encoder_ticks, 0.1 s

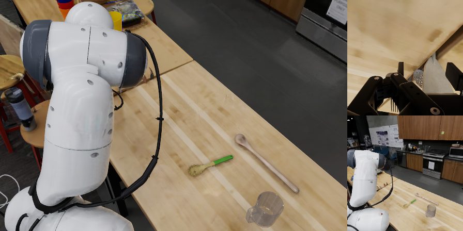R joints 25 31 31 -120 -82 145 107, 383 501 68, 49 9 -87, -22 97 -3, 65. Camera -12 -292 919, 46 47 -75, 71 -71 0
2335,2398,2404,685,1117,3692,3261,65

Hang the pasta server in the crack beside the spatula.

2152,2309,2460,540,1265,3871,2870,56
